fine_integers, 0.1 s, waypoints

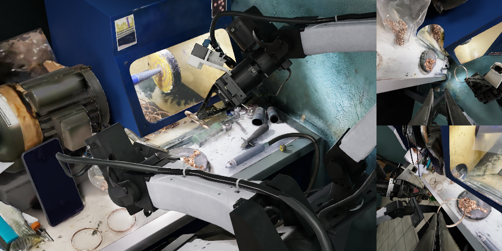R 241 -24 192, 24 79 -57, 62 -58 -53, 3. L 220 106 147, 56 -70 -45, 14 -45 88, 19. Camera -409 531 807, 62 -50 -60, -62 -78 0
24125,-2442,19170,-21644,-6293,-6456,280,21985,10597,14736,20161,5186,5261,1910

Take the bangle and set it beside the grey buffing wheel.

22595,1462,21884,-19124,-1778,-5312,0,20407,8873,17418,17355,6719,3502,1944
